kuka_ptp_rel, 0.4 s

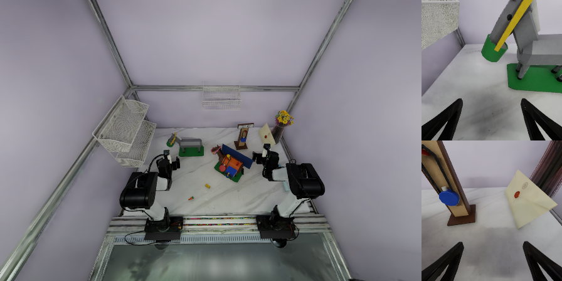R joints -1 99 29 46 0 1, 423 -309 80, 91 -1 -41, -1 -100 -1, 94. L joints 1 92 19 50 -8 1, 380 329 81, 91 14 -39, 12 -99 -7, 95. Camera -125 63 892, 63 -2 -77, -1 -100 1

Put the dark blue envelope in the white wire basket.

R: PTP_REL {A1 -3.78, A2 -11.39, A3 15.31, A4 -34.93, A5 -13.05, A6 -14.49}
R: GRIP(36.2)
